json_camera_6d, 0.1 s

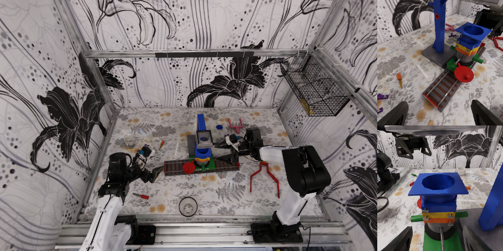R 144 130 870, -98 12 13, 0 -74 67, 66. L -144 162 794, 65 -23 73, 71 54 -46, 81. Camera 897, -1 -64 -77
{"right": {"position": [0.144, 0.130, 0.870], "rotation": [-0.178, -0.658, -0.732, -0.004, -0.743, 0.669], "gripper": 0.066}, "left": {"position": [-0.144, 0.162, 0.794], "rotation": [0.288, -0.812, -0.508, 0.708, 0.538, -0.459], "gripper": 0.081}}

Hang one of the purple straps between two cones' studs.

{"right": {"position": [0.150, 0.121, 0.859], "rotation": [-0.170, -0.633, -0.755, -0.015, -0.765, 0.644], "gripper": 0.067}, "left": {"position": [-0.144, 0.162, 0.794], "rotation": [0.288, -0.812, -0.508, 0.708, 0.537, -0.458], "gripper": 0.082}}
